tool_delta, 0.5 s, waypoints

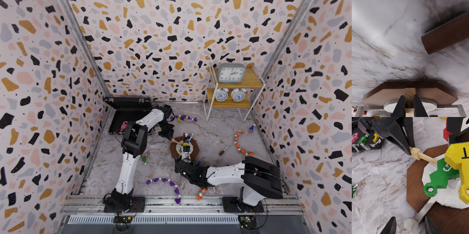R 32 807 353, -36 54 76, 93 30 23, 32. L -18 837 505, 31 93 -18, 52 -1 86, 12. Camera 879, 2 77 64, 100 -2 0

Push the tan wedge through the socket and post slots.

R500500500500500500499 L494501504500500501488
